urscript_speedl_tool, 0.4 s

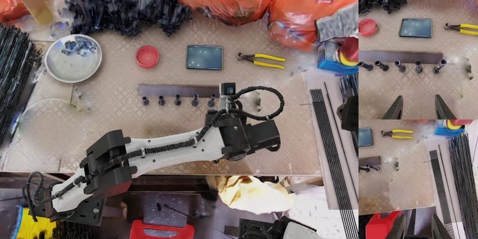R 373 551 217, 6 89 46, 99 1 -15, 33. L 122 720 286, -4 66 75, 100 2 3, 42. Camera 853, 1 94 34, 100 -1 0

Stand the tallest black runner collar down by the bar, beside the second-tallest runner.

speedl(in_tool([0.000, 0.000, 0.000, 0.00, 0.00, 0.00]), a=5) # right
rq_move(163) # right
speedl(in_tool([-0.001, 0.000, 0.001, 0.00, 0.00, 0.01]), a=5) # left
rq_move(142) # left
